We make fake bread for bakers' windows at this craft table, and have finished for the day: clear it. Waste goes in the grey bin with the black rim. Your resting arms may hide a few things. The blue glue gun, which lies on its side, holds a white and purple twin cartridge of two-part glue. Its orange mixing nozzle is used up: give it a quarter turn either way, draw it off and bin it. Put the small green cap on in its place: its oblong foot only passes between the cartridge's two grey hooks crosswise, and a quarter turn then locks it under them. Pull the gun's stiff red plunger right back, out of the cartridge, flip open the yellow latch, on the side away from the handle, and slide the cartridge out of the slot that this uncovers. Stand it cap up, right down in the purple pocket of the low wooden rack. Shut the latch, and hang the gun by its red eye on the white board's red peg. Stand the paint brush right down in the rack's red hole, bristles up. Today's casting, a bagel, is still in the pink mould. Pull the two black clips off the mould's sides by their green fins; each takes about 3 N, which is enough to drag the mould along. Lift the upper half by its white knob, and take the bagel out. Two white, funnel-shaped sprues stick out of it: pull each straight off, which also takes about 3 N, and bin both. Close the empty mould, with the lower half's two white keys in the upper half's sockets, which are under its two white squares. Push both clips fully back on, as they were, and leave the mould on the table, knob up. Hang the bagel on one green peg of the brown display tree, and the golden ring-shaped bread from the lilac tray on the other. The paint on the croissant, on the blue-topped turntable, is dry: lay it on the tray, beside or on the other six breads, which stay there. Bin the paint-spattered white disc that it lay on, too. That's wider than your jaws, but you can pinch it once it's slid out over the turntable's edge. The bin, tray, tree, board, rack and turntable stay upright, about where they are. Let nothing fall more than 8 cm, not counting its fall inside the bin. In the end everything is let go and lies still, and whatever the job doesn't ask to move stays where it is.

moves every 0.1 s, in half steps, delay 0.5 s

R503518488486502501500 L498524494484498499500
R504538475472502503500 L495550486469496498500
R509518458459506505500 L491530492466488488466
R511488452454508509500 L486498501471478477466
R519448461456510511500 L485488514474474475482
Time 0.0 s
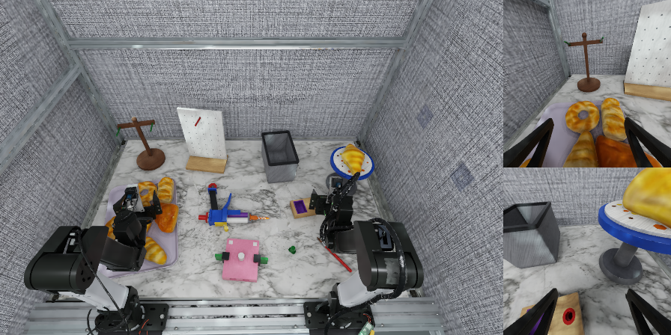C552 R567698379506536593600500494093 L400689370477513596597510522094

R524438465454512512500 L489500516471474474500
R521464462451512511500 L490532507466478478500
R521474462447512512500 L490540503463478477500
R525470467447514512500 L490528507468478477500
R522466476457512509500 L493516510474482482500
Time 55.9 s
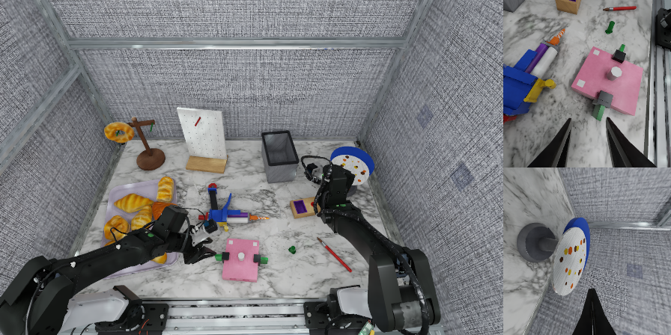C552 R579669378558526578514403522000 L467705327569572514530489405044

R496502495523504498500 L550464493519534479500
R499510498516504498500 L548464494517530480500
R501510502514504499500 L539464499515522479500
R504500505517504502500 L534462505513516480500
R504500505518504504500 L529462506511512482500
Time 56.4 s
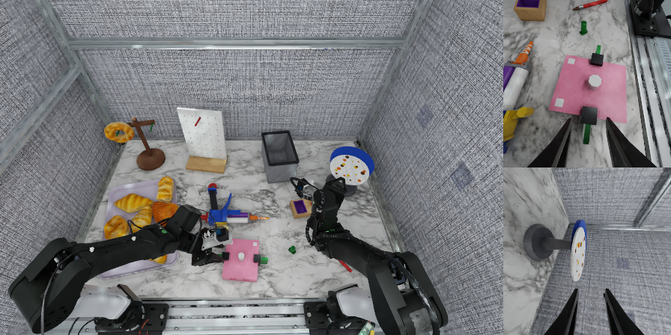C552 R572673370557512582504401511036 L475706323571571499506493400044

R505500504515502504500 L529462506511512482500
R507496502515502504500 L528464507510512480500
R505492504515502504500 L528464507509510481500
R505494506514502502500 L525468507508508484500
R505498506512502503500 L516478505506506488500
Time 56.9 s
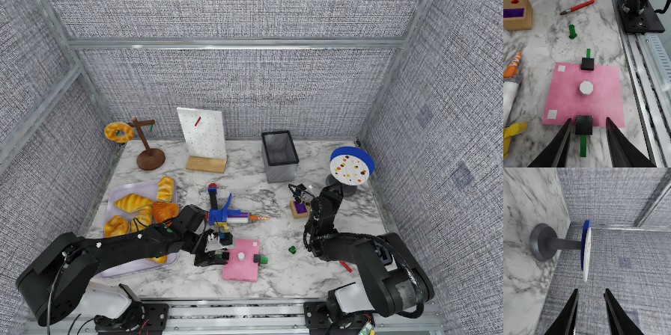C552 R572681370557510581502401511036 L477707321571570495498496400044

R506498505512502503500 L508488501502504493500
R505492504512502503500 L502494499
R505488504512502503500
R504484502512502503500
R504484502512502503500
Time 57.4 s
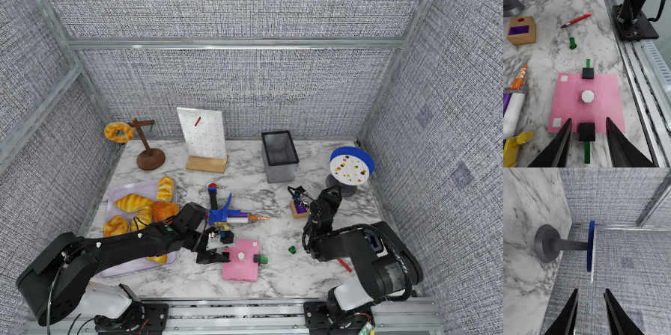C552 R572684370557510582502401511036 L481703322576565495493500400044

R504486502511502502500
R504488502511502502500
R504490502508500501500
R503488500507500502500
R503490500
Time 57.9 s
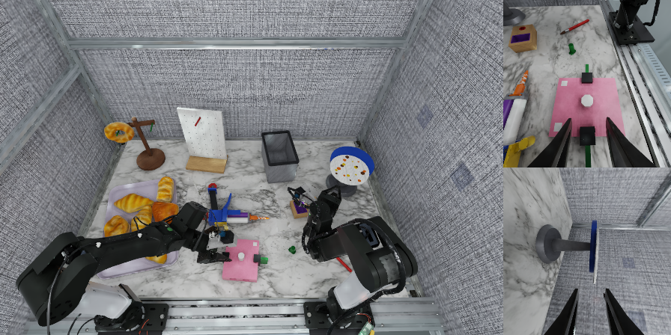C552 R572685370557509581502400509036 L481702322577564494492500400044

R500494500
R498494501
R498496501
hold
R510496513
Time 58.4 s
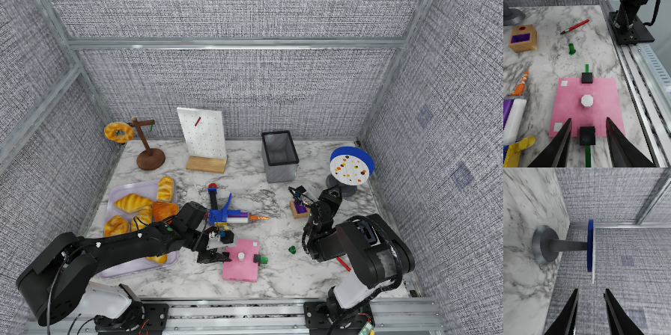C552 R572684370558507581503400506036 L481702322577564494492500400044

R517496527502498499500
R530496537
R528496544
R522498543500496500500
R514500539
R509502536
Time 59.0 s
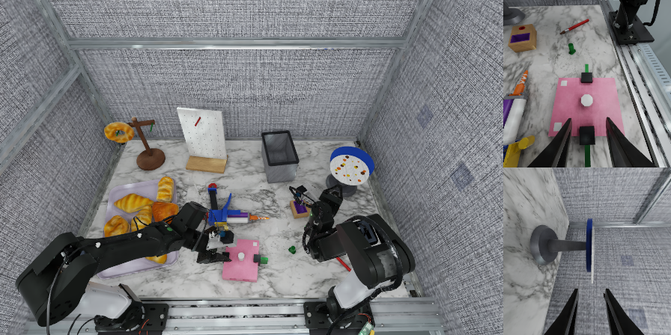C552 R575684371559506581503400505036 L481702322576564494492500400044

R507508532
R506508528
R503508525
R505508524
R506510525
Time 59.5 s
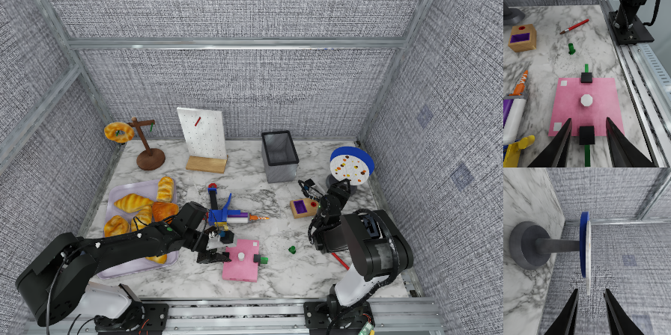C552 R581682377559505580504400503036 L481702322576564494492500400044

R506512525
R503512520
R498512517
R497512512
R497512512
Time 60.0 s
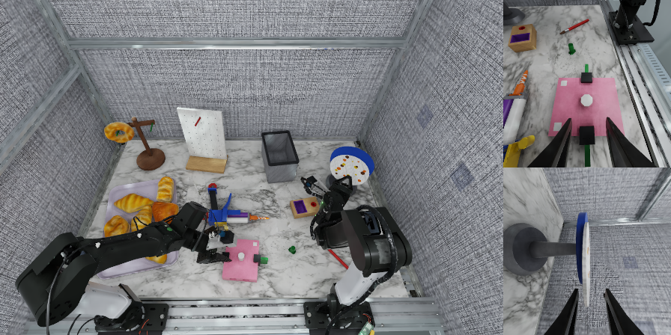C552 R583682379559504581504400502036 L481702322576564494492500400044

R497512512
R497512512
R497510510496500498465
R499508506496500498465
R500504503499500498485
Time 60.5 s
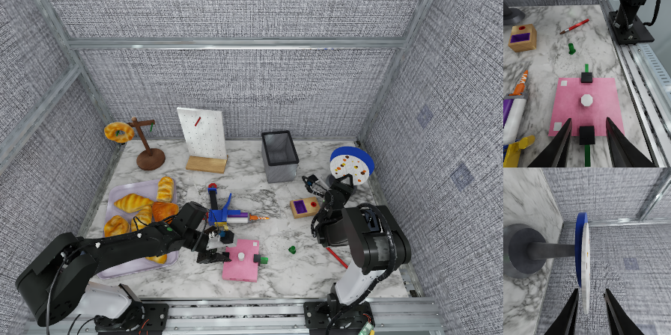C552 R583682380558504581504400502036 L481702322576564494492500400044

R500504500
hold
hold
hold
hold
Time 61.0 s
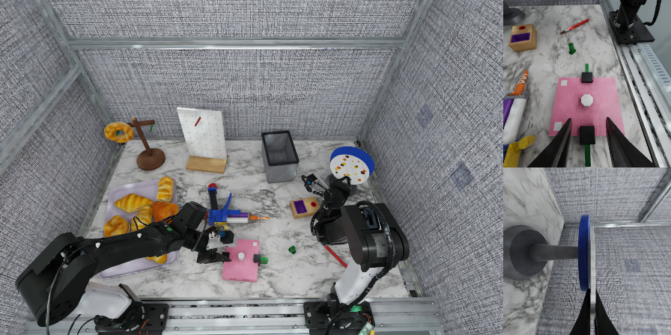C552 R583683382558505581503400504004 L481702322576564494492500400044

hold
hold
R497502492490500500497
R492500486481502501497
R480494487477498512497
R472492489478496524497
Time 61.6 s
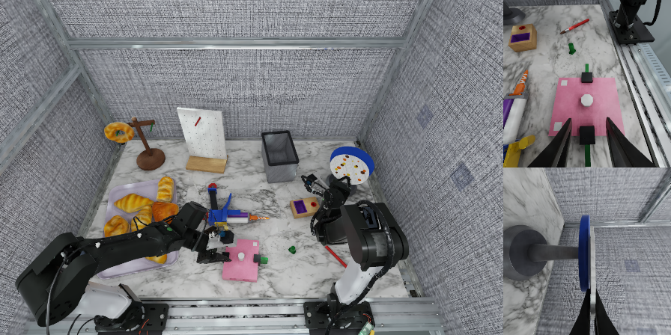C552 R583683382558505581503400504004 L481702322576564494492500400044

R446480511486492538497
R427468529493488548497
R420462540494488552497
R423462537495490554497
R444472522495494544497
R443474520495498544497
R438474524495498546497
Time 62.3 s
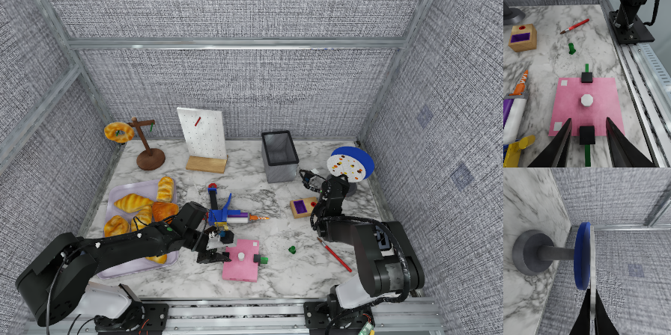C552 R576678384553520583515402514004 L481702322576564494492500400044

R445468523498500541497
R440472527495500544497
R437482526489502546497
R444488522490502537497
R438484524488504541497
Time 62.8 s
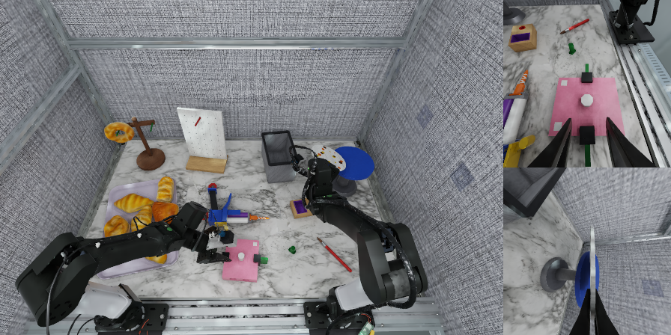C552 R563672391541536584539410520004 L481702322576564494492500400044

R435484523485506544497
R447484519487506537497
R444478522490508537497
R444480522489510536497
R446478525491508532497
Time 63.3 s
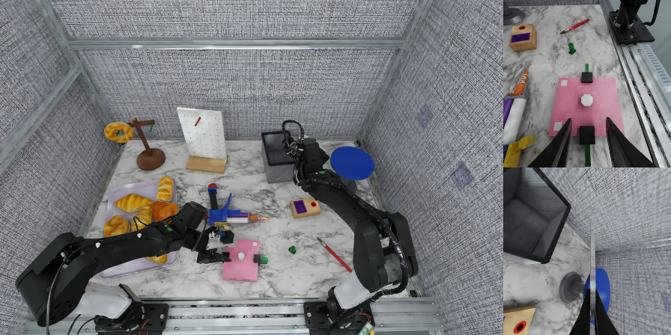C552 R552668398531547582557421523004 L481702322576564494492500400044

R447474527494508529497
R457474522496506525497
R459470525498506521497
R463470520501506519497
R466474515502504516497
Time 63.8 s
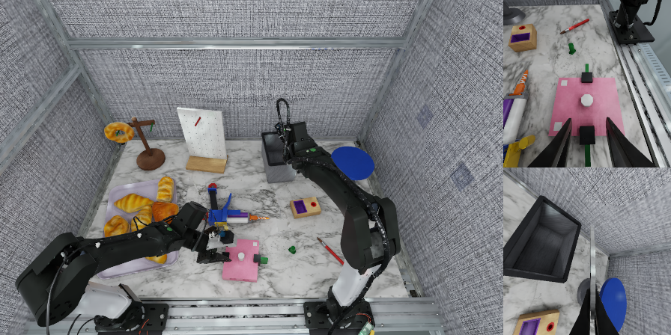C552 R540664407522560577574438527004 L481702322576564494492500400044

R474476509502504513497
R478480507500504513497
R479482505498504511497
R478484507500504513497
R476486505498504511497
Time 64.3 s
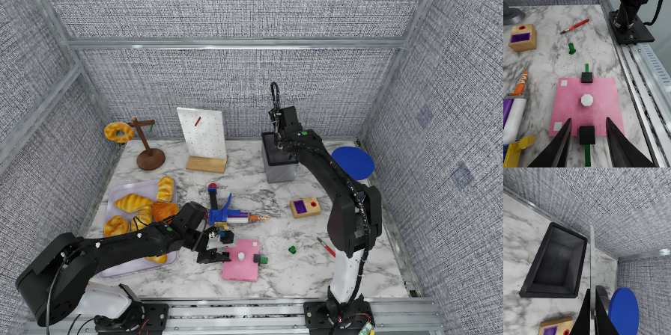C552 R533661413517564575581447527004 L481702322576564494492500400044

R478486504498506511497
R478484504498506511497
R482486499500504510497
R488486494500502507497
R491486494502502506497
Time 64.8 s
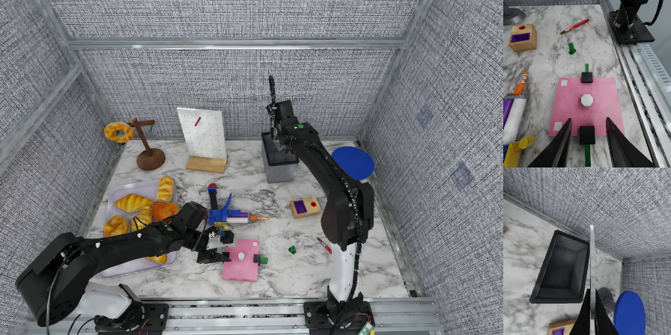C552 R530661416515566573584452527004 L481702322576564494492500400044

R492484496504502505497
R493482498505502504497
R492480499505502504497
R494482499505502504497
R496482501
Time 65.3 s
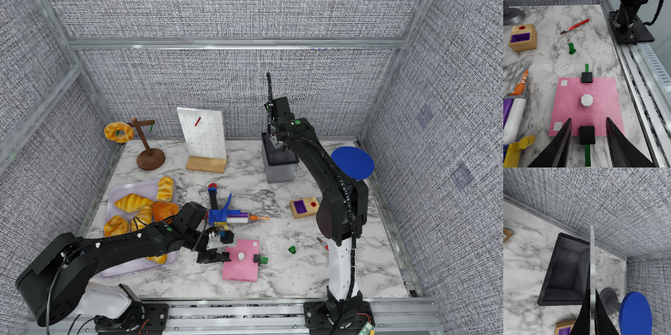C552 R528661416514569571585455527004 L481702322576564494492500400044

R500490500
R502492499
R502494499
R502496499
R502496499
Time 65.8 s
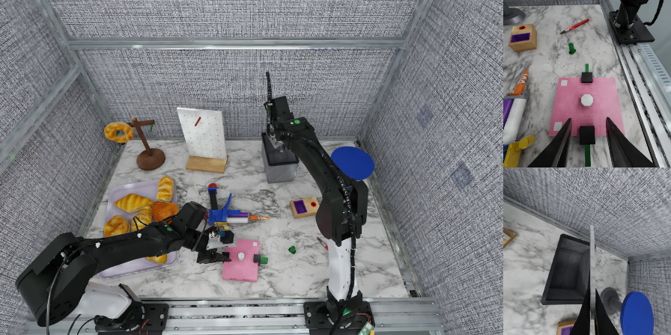C552 R527660416513568572586457526004 L481702322576564494492500400044

R502496499
R504496499
R504496499
R503496500
R502496499
R502496499
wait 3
R503506500
R503516500
R504524502
R505524504
R504518509508500501497
R501512514515500504497
R501526514512500503497
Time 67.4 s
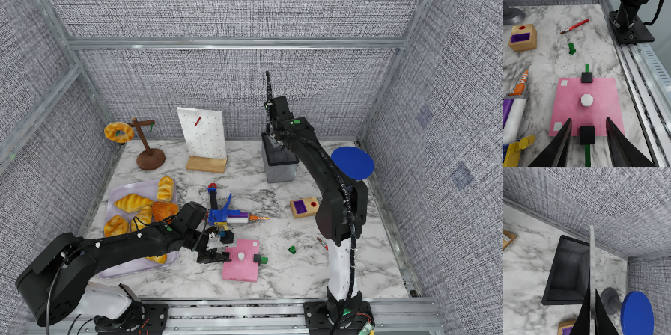C552 R527661416513568572586457525004 L481702322576564494492500400044

R502536513512500503497
R501546512510500503497
R503550510508500501497
R503550508506500501497
R504554505504500499497
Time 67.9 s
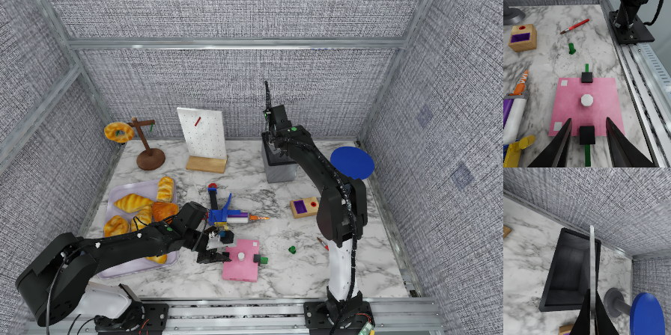C552 R527670416514569571586456525004 L481702322576564494492500400044

R505538504
R504522505
R502504509
R500502507
R502504503502498499523
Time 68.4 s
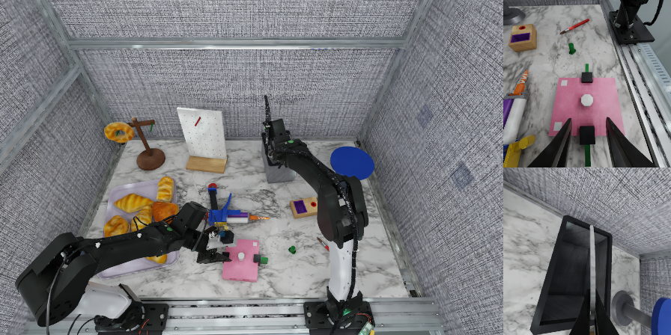C552 R527682416514569571586456525004 L481702322576564494492500400044

R504506502500498500523
R503508500499498498517
R502508499
R500506497
R502506499
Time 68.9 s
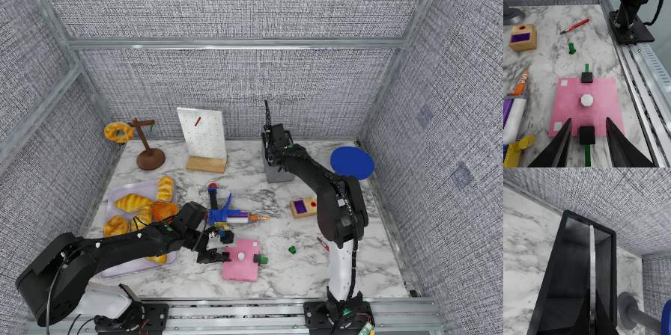C552 R527684416514567573587456524009 L481702322576564494492500400044

R505496479490500497500
R506484458484502495500
R491440454490494500511
R473388460503486508511
R461390447507476512506
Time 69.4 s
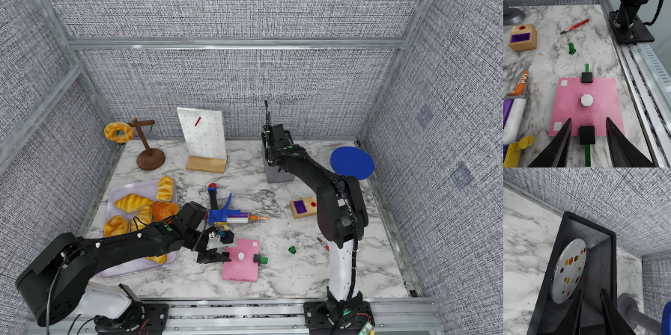C552 R527684417514567573586456524026 L481702322576564494492500400044

R458422429502466516500
R466472421493464510500
R472518416483462508500
R470538415482460506500
R471536417483462508500
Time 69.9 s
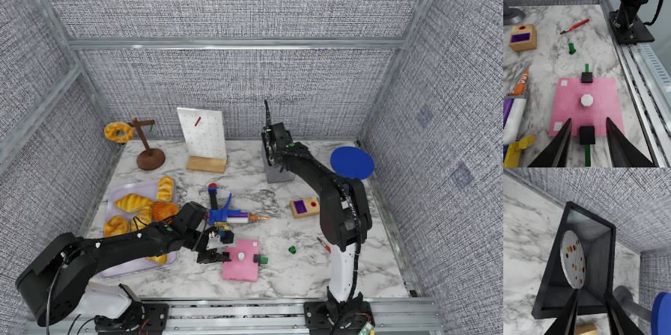C552 R526676411511569572585456529036 L481702322576564494492500400044

R470522415487460510500
R468512419491460512500
R469514421491462512500
R469520418490462513500
R468524417488460511500
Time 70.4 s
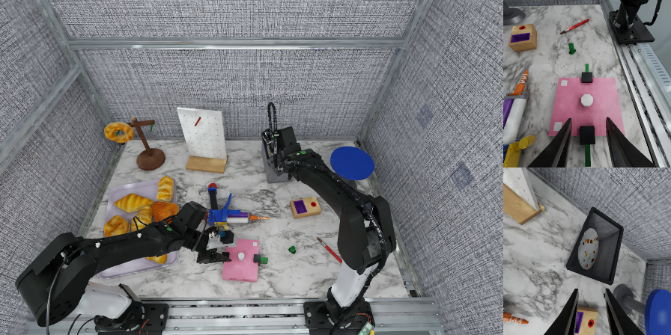C552 R524677394495575566579463548036 L481702322576564494492500400044

R469524418488460511500
R469524418488460511500
R470526415487460512500
R471528414487462512500
R472532411487460512500
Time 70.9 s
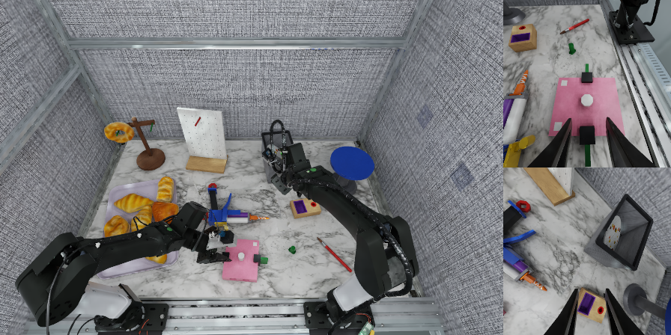C552 R522681377479578559570470565036 L481702322576564494492500400044

R472534409486460511500
R473534410486462511500
R472534409484460512500
R473536403483460510500
R473536406483460510500
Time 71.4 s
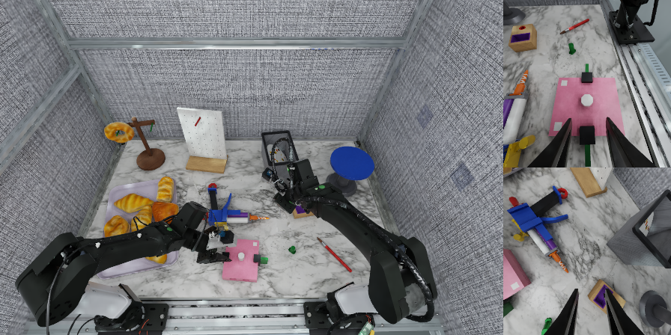C552 R520686362464580548556477579036 L481702322576564494492500400044

R475542402480462510500
R478544399480462510500
R481544404479464508500
R483542406479466508500
R483540413479470508500
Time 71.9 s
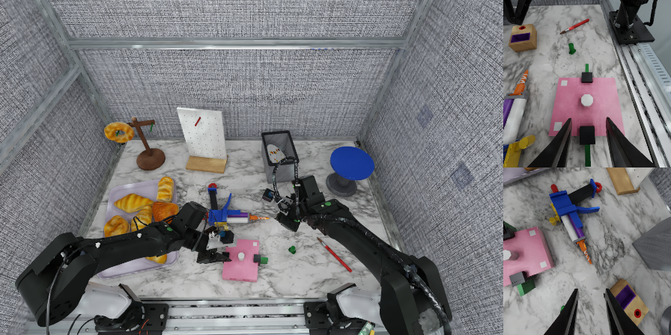C552 R518692347453580536540483590036 L481702322576564494492500400044

R485538416480472507500
R485532426480476507500
R486522441483480508500
R486518448485482506500
R488516454485484506500
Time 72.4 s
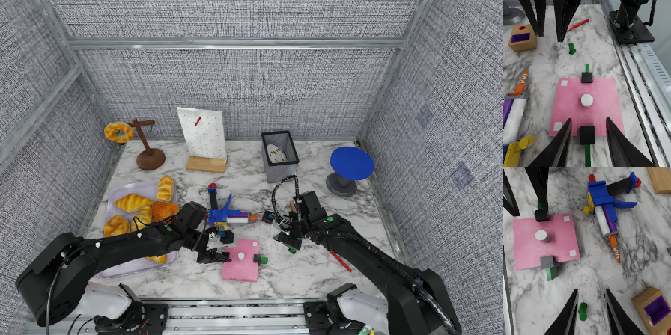C552 R517700333446581522524490596036 L481702322576564494492500400044

R488512457485484506500
R487512460485486506500
R487512460488486507500
R489514458486486505500
R489512458486486505500
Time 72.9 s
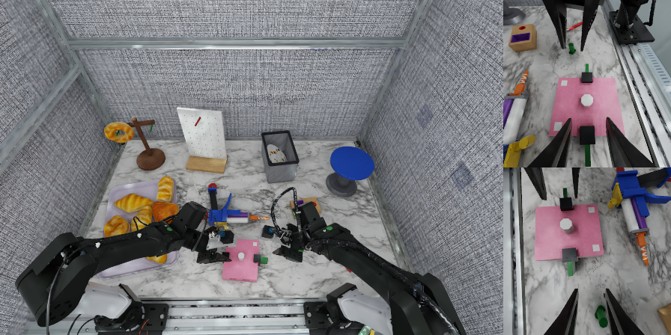C552 R516705325443581514515494599036 L481702322576564494492500400044

R489508466488488507500
R492506469488490507500
R493504473486492505500
R492500476486494505500
R492500476488494504500
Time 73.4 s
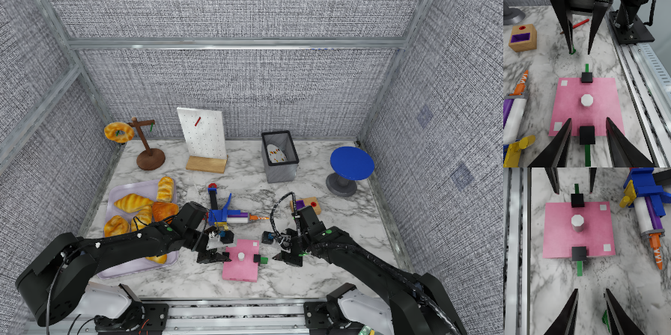C552 R516707322442581510511495599036 L481702322576564494492500400044

R492500476488494504500
R495502479488494504500
R497502482490496503500
R500504487493498500500
R501502494
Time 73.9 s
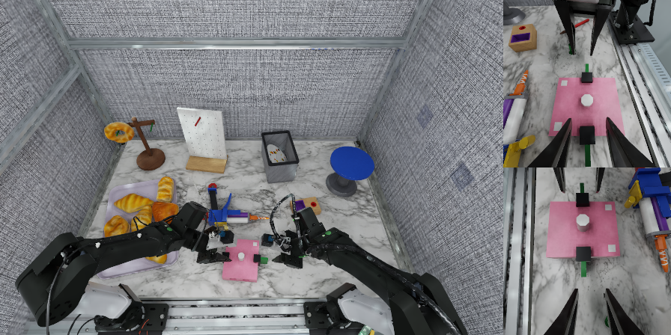C552 R515707321441580509509496600036 L481702322576564494492500400044

hold
hold
hold
hold
hold
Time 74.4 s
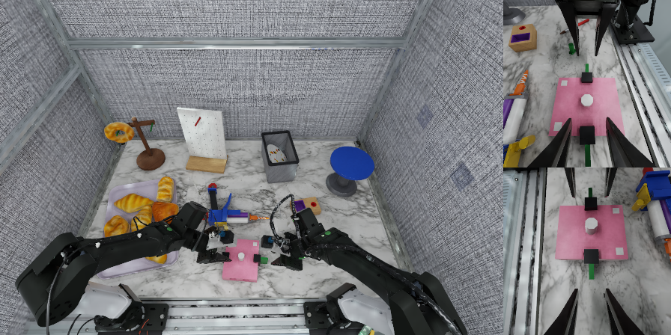C552 R514707318439579503506501600036 L481702322576564494492500400044

R487510512504502502500 L515494506504498492500
R471518521507504502500 L527490513507498482500
R468534517504502502500 L535512507502498479500
R472544509502504499500 L536542491495500479500
R481540511503506498500 L533556478489502481500
R485530516506506498500 L533544481491502477500
R491514522507508500500 L534518492497502475500
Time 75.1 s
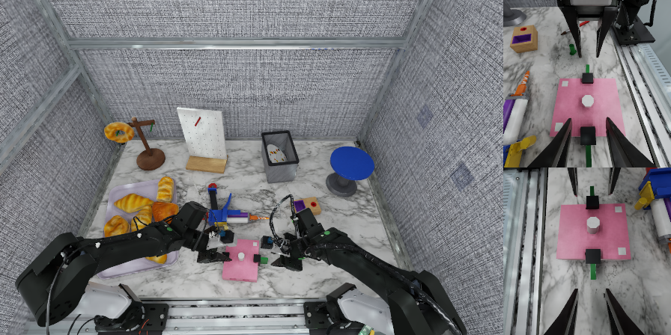C552 R514708318439579502505501600036 L482701323578563495493501400044

R497508520507508500500 L533506498499502476500
R501504514506508498500 L524498495500502480500
R504506512506506498500 L513498490500504487500
R504506509505506496500 L504500489498504491500
R506506511505506496500 L500506487496504495500
